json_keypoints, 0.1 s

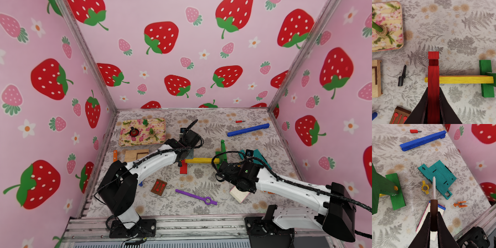R 199 -222 144, 53 -42 -73, -40 -89 22, 13. L 325 75 131, 51 -4 -86, -5 -100 1, 16. Camera -107 71 893, 63 -1 -78, -2 -100 0
{"right": {"points": [135.4, -170.9, 232.3, 206.1, -207.0, 140.8, 192.8, -236.3, 148.0]}, "left": {"points": [262.8, 79.5, 233.6, 323.6, 56.7, 131.1, 325.6, 93.1, 130.6]}}

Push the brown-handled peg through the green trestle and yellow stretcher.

{"right": {"points": [108.2, -150.9, 208.7, 181.6, -191.6, 122.4, 176.6, -209.8, 129.1]}, "left": {"points": [262.8, 79.6, 233.6, 324.0, 64.9, 131.0, 325.1, 84.9, 130.7]}}
